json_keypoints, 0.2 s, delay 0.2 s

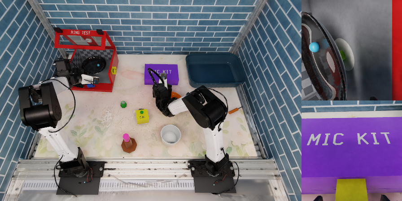R 460 -84 49, 93 -3 -37, -3 -100 1, 56. L 502 359 78, 72 -17 -67, -65 16 -74, 31. Camera -118 -8 833, 51 -1 -86, -1 -100 1
{"right": {"points": [348.7, -80.6, 93.6, 461.3, -46.3, 48.8, 458.8, -122.6, 49.3]}, "left": {"points": [415.9, 379.3, 159.1, 485.8, 362.9, 59.7, 518.9, 354.7, 97.2]}}

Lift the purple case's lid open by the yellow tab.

{"right": {"points": [365.4, -79.0, 87.7, 477.1, -42.3, 42.7, 476.0, -118.9, 42.6]}, "left": {"points": [431.8, 372.8, 159.2, 504.5, 356.1, 61.9, 536.2, 348.2, 99.9]}}
